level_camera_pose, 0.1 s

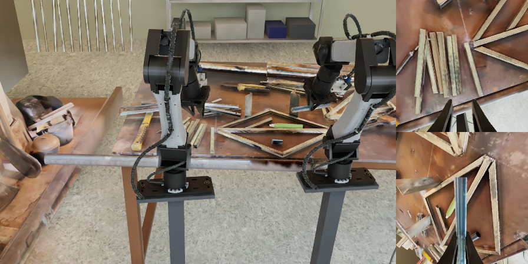R 368 591 1224, -10 90 42, 37 42 -83, 11. L -1 599 1189, 21 94 27, 94 -11 -32, 28. Camera 710, 0 49 87, 100 0 0
R592648556490590542537542417011 L500650547521594527594489468028

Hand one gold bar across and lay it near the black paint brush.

R609654551511598515518512402000 L492659549507593536597502474027
